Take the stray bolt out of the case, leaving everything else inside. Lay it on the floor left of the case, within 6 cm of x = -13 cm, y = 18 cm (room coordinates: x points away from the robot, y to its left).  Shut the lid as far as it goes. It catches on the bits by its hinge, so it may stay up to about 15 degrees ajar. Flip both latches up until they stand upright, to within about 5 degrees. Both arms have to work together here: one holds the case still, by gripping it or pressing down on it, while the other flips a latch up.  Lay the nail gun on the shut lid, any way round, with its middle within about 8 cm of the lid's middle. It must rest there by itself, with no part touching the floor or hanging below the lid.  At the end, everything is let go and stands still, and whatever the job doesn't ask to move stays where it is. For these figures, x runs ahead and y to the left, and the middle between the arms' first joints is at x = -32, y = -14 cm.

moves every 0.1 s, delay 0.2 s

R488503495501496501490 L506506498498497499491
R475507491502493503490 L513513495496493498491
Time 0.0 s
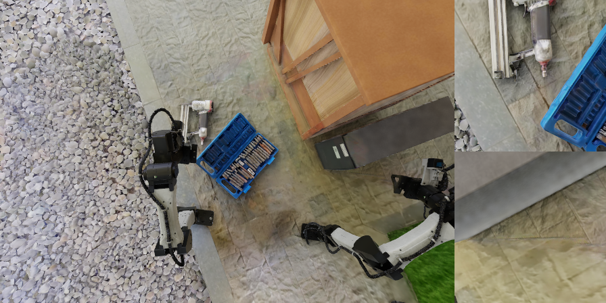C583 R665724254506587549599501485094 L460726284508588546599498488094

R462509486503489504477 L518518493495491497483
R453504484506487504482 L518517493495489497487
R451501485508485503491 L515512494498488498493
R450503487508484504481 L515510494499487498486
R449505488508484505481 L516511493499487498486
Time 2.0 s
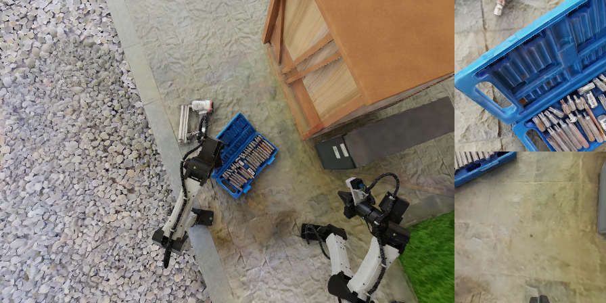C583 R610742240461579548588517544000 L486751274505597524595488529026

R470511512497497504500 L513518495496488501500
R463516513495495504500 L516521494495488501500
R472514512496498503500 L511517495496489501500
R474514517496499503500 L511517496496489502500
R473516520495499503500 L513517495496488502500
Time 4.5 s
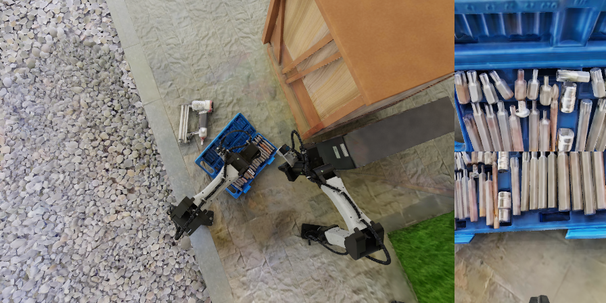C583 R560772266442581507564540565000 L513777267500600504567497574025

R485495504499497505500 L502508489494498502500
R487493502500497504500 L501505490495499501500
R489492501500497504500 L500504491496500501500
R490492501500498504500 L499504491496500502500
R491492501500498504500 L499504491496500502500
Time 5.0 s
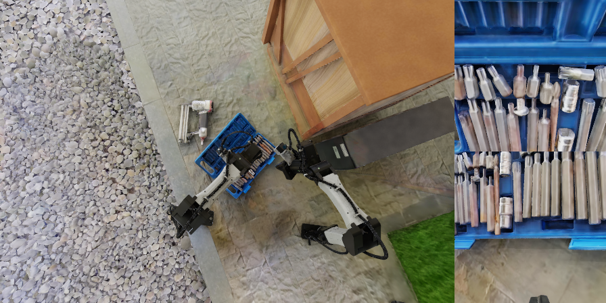C583 R558773267441581505563542566000 L514779267500600502566498575025

R491493501500498504500 L499504491496500502500
R492494501500498503500 L498503491496500502500
R495496500 L497503493496500502500
R497499499 L496502494497500502500
L496501495497500502500
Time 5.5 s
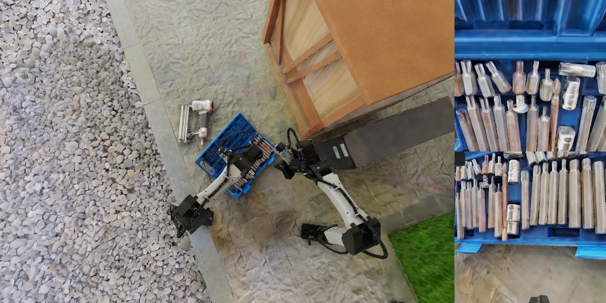C583 R556771268439579505561543567000 L515779266501600501565499576025

L496500495
L496500496
L497500498
hold
hold
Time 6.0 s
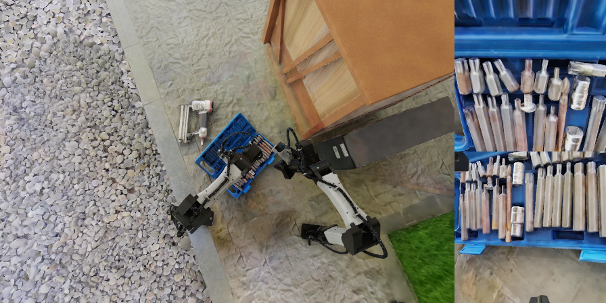C583 R555771268438578504560544567000 L514780265499600499565502576025

hold
hold
L501511499504500496500
L502521498507500493500
L505518501509500492500
L515507510511500490500
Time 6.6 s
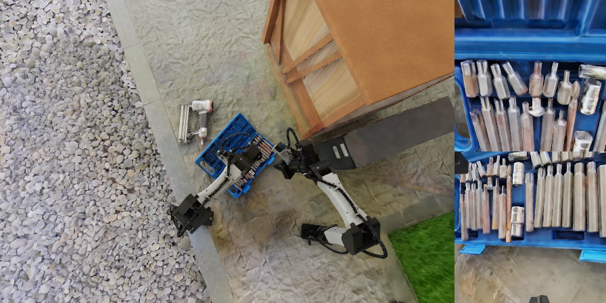C583 R555771268438578504560544567000 L512783262497600496565505576025

L521501517512500489500
L518499515510500491500
L513502512507500494500
L513502512505500495500
L511503511504500496500
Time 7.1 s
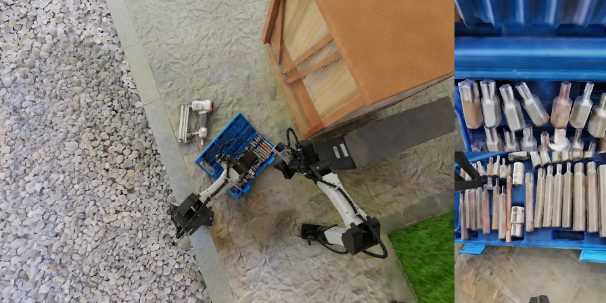C583 R555771268438578504560544567000 L512791260499600498566502575025

L510506509502500498500
L509508509
L509505509502500498500
L510504510503500498500
L510507510502500498500
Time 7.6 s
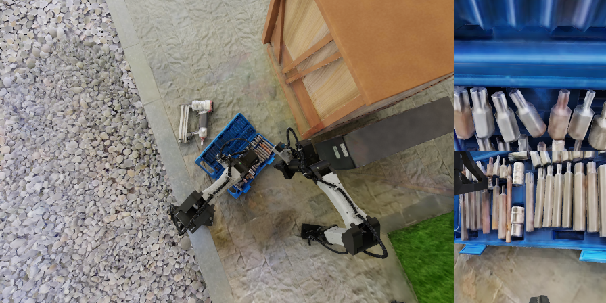C583 R555771268438578504560544567000 L512793261498600497566504575025

L510507510
L510507510
L510507510502500498500
L510507510503500498500
L510507510503500498500
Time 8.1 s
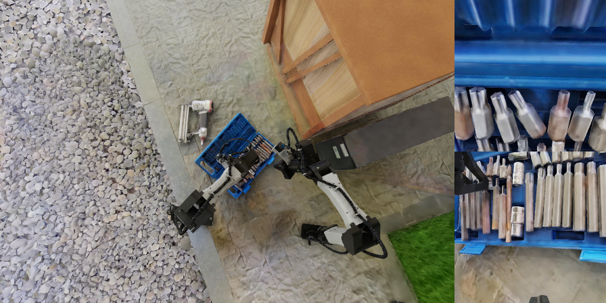C583 R555771268438578504560544567000 L512793261497600496566505575025

L510507510503500498500
L510507510503500498500
L510507510503500498500
L510507510503500497500
L510498510505500495500
L510489510508500492500
L510489510508500493500
L510490510508500493500
L510490510507500494500
L510490510507500494500
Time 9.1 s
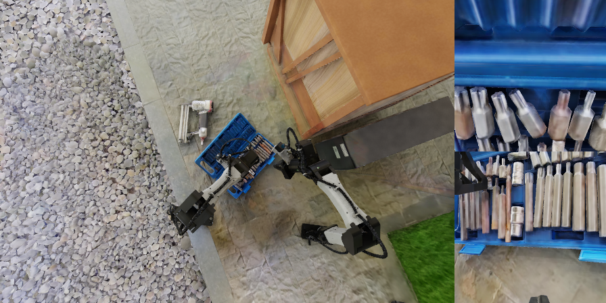C583 R555771268438579504560544567000 L512793261497600497566504575025

L510490510507500494500
L510490510507500494500
L509491508506500494500
L506494506504500496500
L503498503
hold
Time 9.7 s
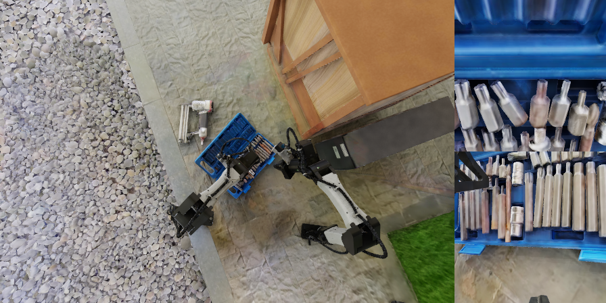C583 R555771268438579504560544567000 L514791263502600502566497575025

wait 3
L500504500498500501500
L500507500498500502500
L500508500497500502500
L500510500497500503500
L500513500496500504500
L500514500496500504500
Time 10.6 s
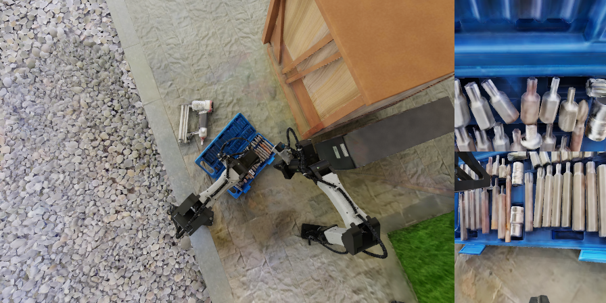C583 R555771268438579504560544567000 L515790263503600503566496575025

L501514501496500504500
L502510502497500503500
L502508502498500502500
L503505503
L503504503
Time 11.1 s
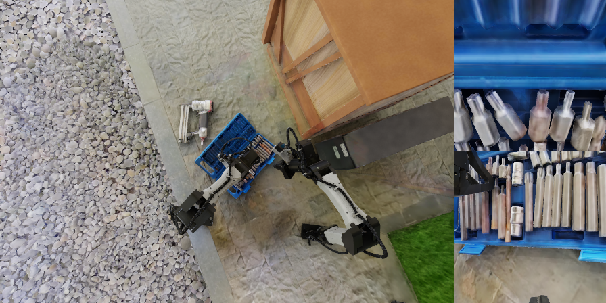C583 R555771268438579504560544567000 L514794262500600500566500575025

L503504503
L503504503
L503504502
L501504501
L500504500
L500504500
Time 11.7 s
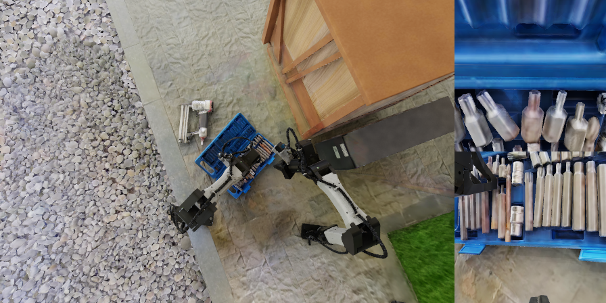C583 R555771267438579504560544567000 L515794263500600499566500575025

L500504500499500501495
L500504500499500501495
L500504500499500501494
L500504500499500501494
L501505501499500501494
L501505502500500500494
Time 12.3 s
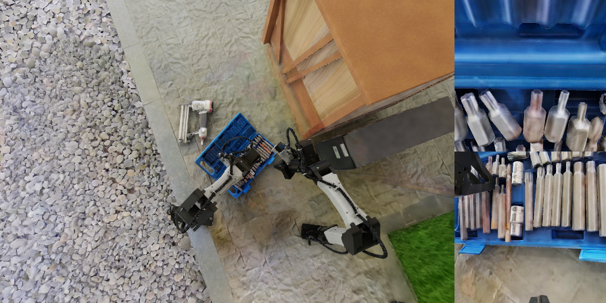C583 R555771267438579504560544567000 L514794263499600498566502575018

L501504501500500500504
L500505500
L499505500
L498505498
L498505498
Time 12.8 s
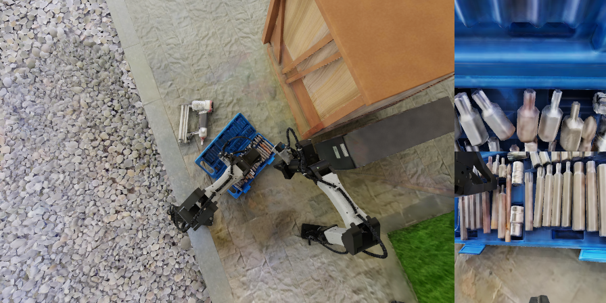C583 R555771267438579504560544567000 L515794264500600499566501575019

L498505498
L498505498499500501495
L498505498499500501495
L498505498499500501494
L498505498499500501494
L498505498499500501495
L498505499499500501495
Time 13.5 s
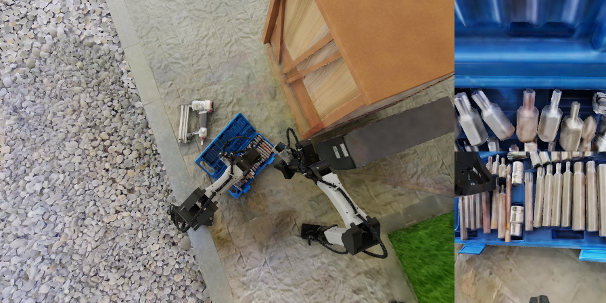C583 R555771267438579504560544567000 L515794264500600499566501575013

L499505499499500500495
L499505499500500500495
L499505499500500500495
L499505500500500501507
L498505499
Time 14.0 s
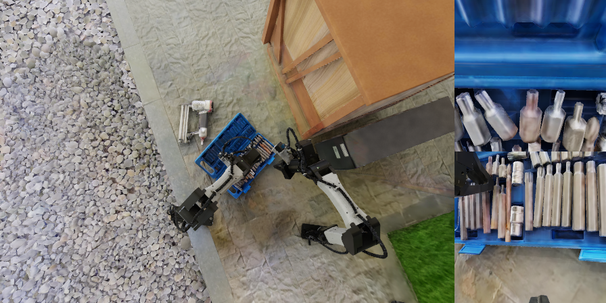C583 R555771267438579504560544567000 L515794263499600498566502575010

L498505499
L499505499
L499505499
L499505499
L499505499
L499505499
L499505499500500500509
L499505499
L499505499
L498505499
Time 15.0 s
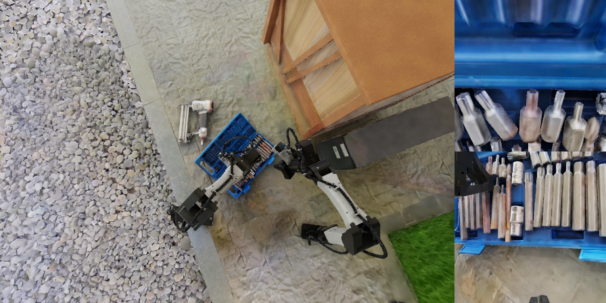C583 R555771267438579504560544567000 L515794263499600498566502575010

L498505499
L498505499
L498506499499500501514
L498506499499500501507
L498506498
L497506498
L498506499
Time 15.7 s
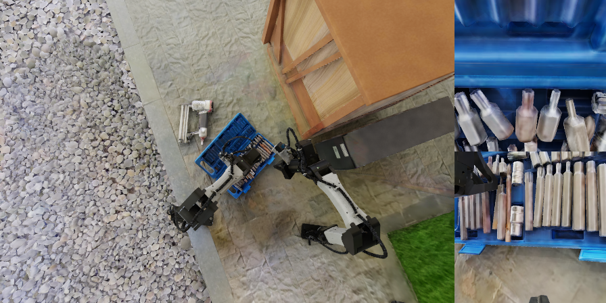C583 R555771267438579504560544567000 L515794264500600499566501575019

L498506499
L498506499499500501495
L498506499499500501495
L498506499499500501494
L499506499500500501495
L499506499500500501495
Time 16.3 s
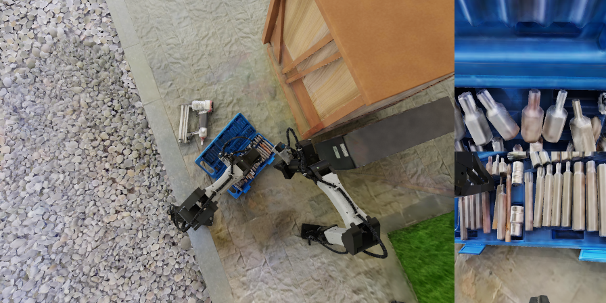C583 R555771267438579504560544567000 L515794263499600498566502575013

L499506500500500501495
L498506499500500501495
L499506499500500501495
L498506499500500501507
L498506499
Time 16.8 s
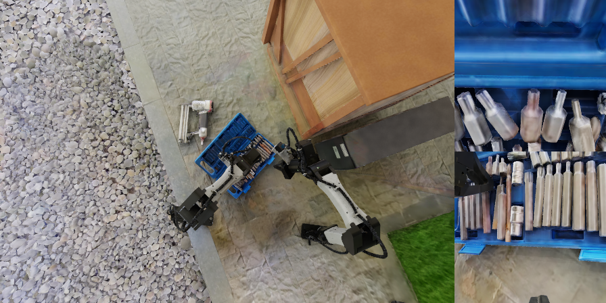C583 R555771267438579504560544567000 L515794263499600498566502575010

L498506499
L498506499
L498506499
L498506499
L498506499
L498506499
L498504499500500500514
L498502499501500499510
L497501499
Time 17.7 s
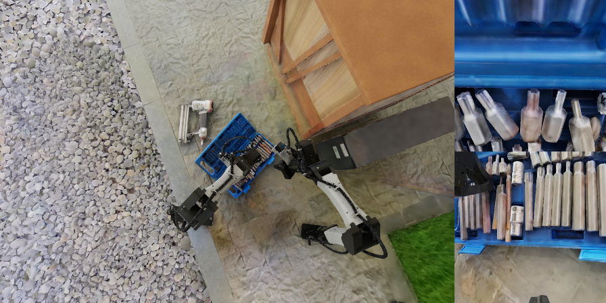C583 R555771267438579504560544567000 L515794263499600498566502575010

L496500497501500499500
L496498497
L496497497
L496497497
L496497497
L496497497
L496497497
L496497497
L496497497
L496497497
L496497497
L496491498503500497500
L496486498505500495500
L496486498505500496500
L497487498504500496500
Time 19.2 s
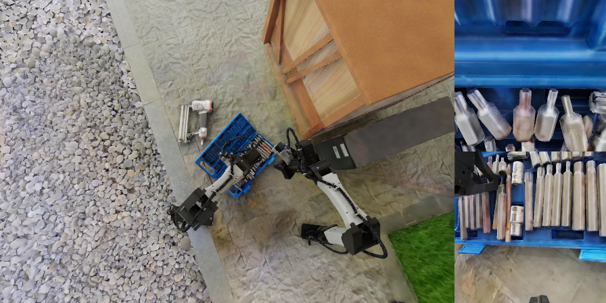C583 R555771267438579504560544567000 L516794264501600499566500576021

L497489499503500497500
L496491498
L496491497
L496491497
L497492498
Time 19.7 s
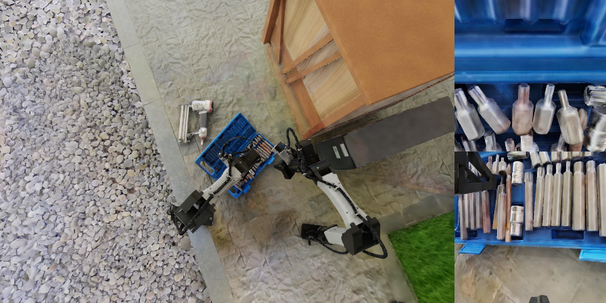C583 R555771267438579504560544567000 L516793264503600502566497575021

L498495499
L497499499
L497501499
L497501499
L498500499
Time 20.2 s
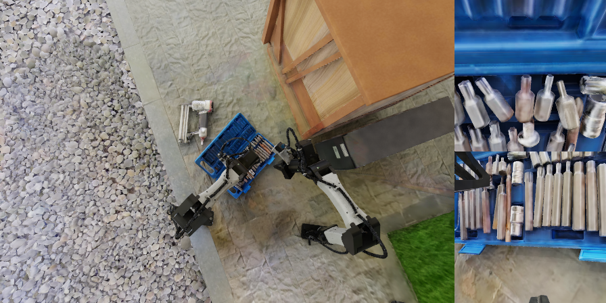C583 R555771267438579504560544567000 L515790264505600504565494575021

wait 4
L498503500499500502500
L498506500
L497507501498500502500
L497507500498500502500
L498507500498500502500
L498507500498500502500
L498507500498500502500
L498507500498500502500
L498507500498500502500
L498507500498500502500
L498505500
L499503501
hold
hold
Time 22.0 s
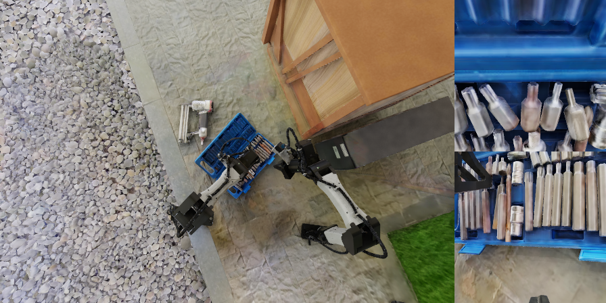C583 R555771267438579504560544567000 L515792263503600502565496576021

hold
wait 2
L501502501499500501500
L501505501
L501504502499500501500
L502503502499500501500
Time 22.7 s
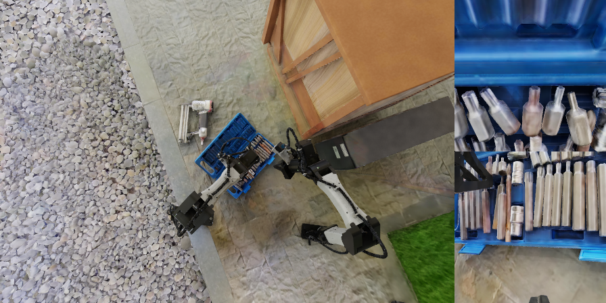C583 R555771267438579504560544567000 L514793263502600501566498575021

L502503503
L503504503499500501500
L503504503499500501500
L504503504
L504502503
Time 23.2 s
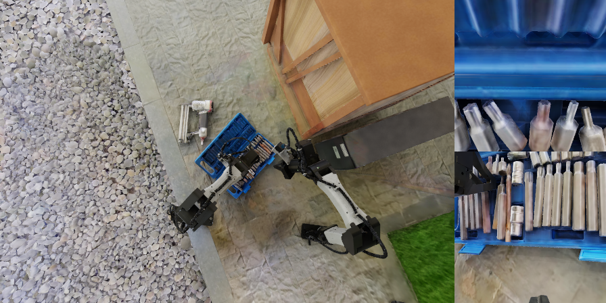C583 R555771267438579504560544567000 L514795263500600498566501575021

L503499503
L503499503
L504499503
L504499503
L503499503
L503499503
L503499503
L503499503
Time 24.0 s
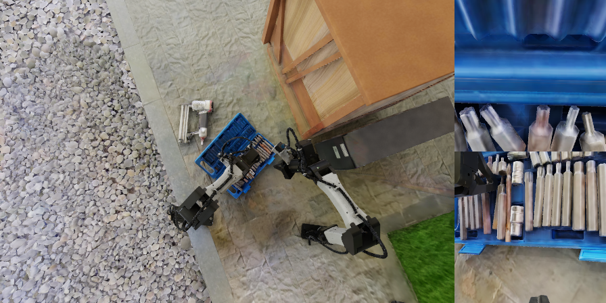C583 R555771267438579504560544567000 L514796263498600497566503575020

L503499502
L502499502
L502499502
L502499502
L502499502
L502499501
hold
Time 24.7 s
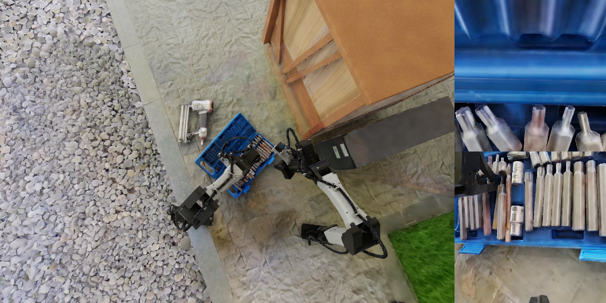C583 R555771267438579504560544567000 L514796263498600497566503575020

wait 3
L501494501502500498500
L501489501503500497500
L501489501503500497500
L501489501503500497500
L501490501503500497500
L500491500503500498500
L500493500
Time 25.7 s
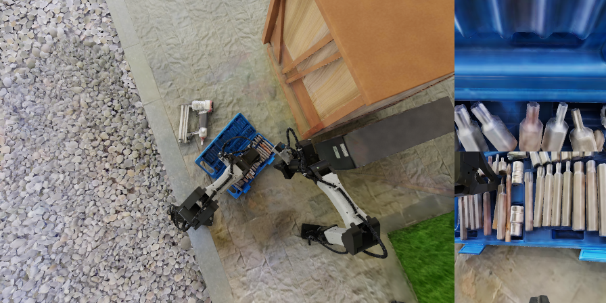C583 R555771267438579504560544567000 L515795264500600499566501575020

L498498498
L497502497
L496503497
L496503497
L496503498
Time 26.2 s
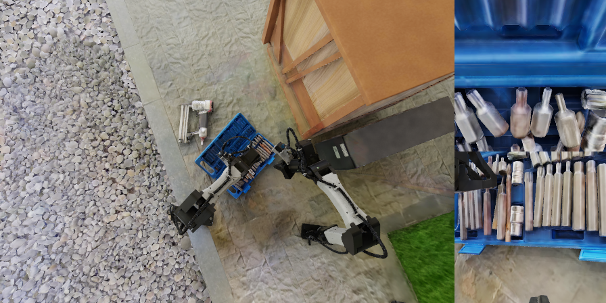C583 R555771267438579504560544567000 L515793265503600502566497575020

L497502498
L498501499
L498501499
L498501499
hold
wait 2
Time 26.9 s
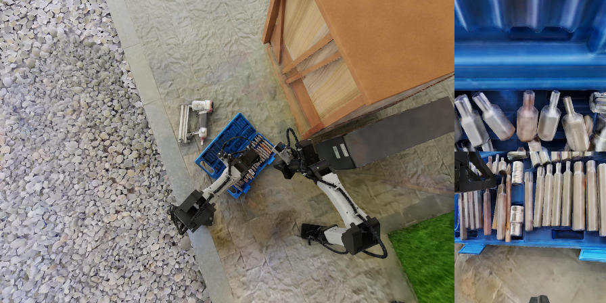C583 R555771267438579504560544567000 L515793264502600501566498575020

L500500501499500501495
L502500503499500501495
L502501502
L502501502
L502503502
L502504502498500502500
L502505502498500502500
L502507502497500502500
L502508502497500503500
L502508502497500503500
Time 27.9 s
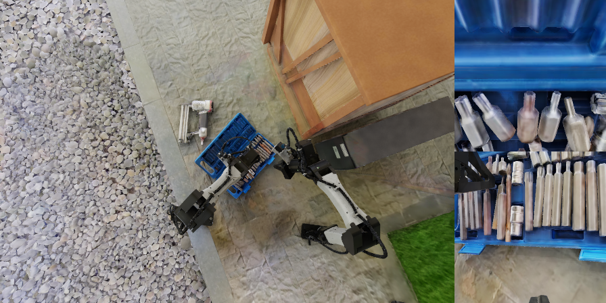C583 R555771267438579504560544567000 L515794264502600501566498575016

L502507502497501503500
L501506501498500502500
L501505501
L501505501
L501505501
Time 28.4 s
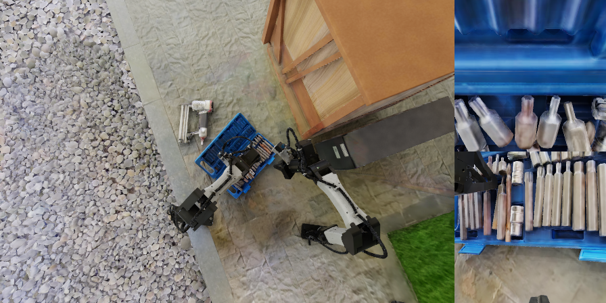C583 R555771267438579504560544567000 L515794264501600500566500575016

L501505501
L501505501
L501505501
L501504500
L501504500
L501504500499500500495
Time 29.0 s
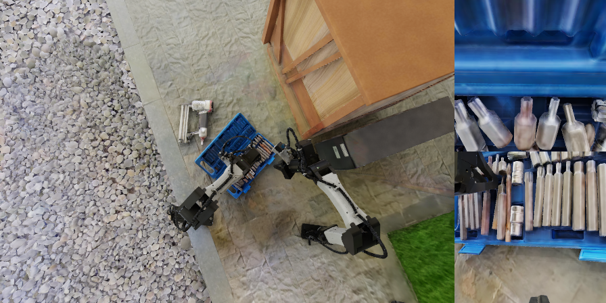C583 R555771267438579504560544567000 L515795264500600499566501575016

L501504501499500500495
L501505501499500500495
L501504500499501500495
L501504500500500500495
L501504500500500500495
L501504500500500500507
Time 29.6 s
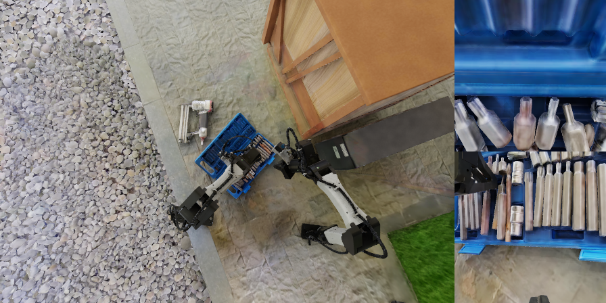C583 R555771267438579504560544567000 L515795264499600498566502575012

L501504500
L501504500
L501504501
L501504501
L501504501
L501504501
L500504501
L501493501503500497500
L501482501506500494500
L501468501505503495500
L501455501505505496500
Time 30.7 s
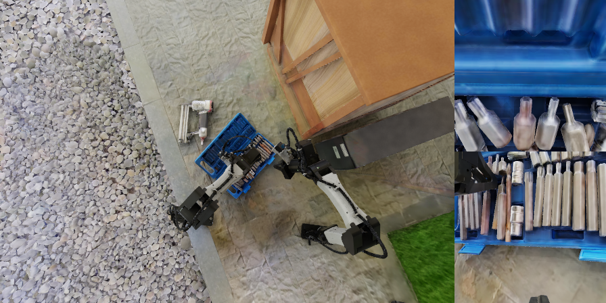C583 R555771267438579504560544567000 L515795264499600499566502575012

L497450500503506498500
L492451498502507500500
L477459493503510501500
L465465490505513501500
L454473490507515500500
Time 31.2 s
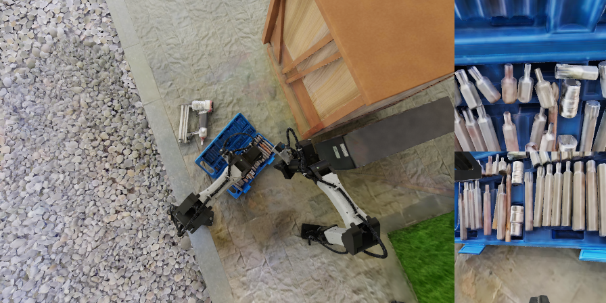C583 R555771267438579504560544567000 L516783266503600502569496572012

L447482488508516499500
L449490488507516500500
L452493490508517499500
L455494492509518498500
L454495492510519497500
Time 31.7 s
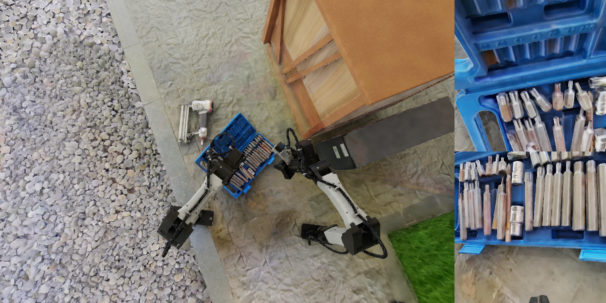C583 R555771267438579504560544567000 L500776263506599509578490562012

L470494495509516497500
L474494496509517495500
L472496495509519495500
L464498494510519494500
L477496495509517494500
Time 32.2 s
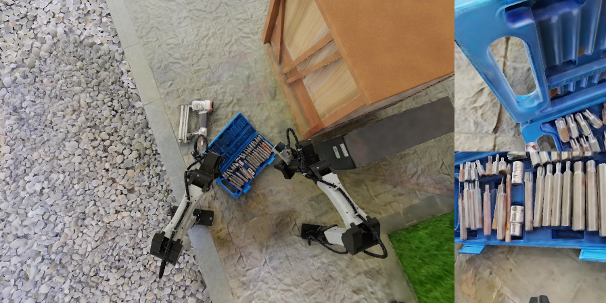C583 R555771267438579504560544567000 L482776261507599515585486551012

L480499495510521494500
L478504495511524493500
L479505495511522493500
L484508497512522494500
L490512499512522494500
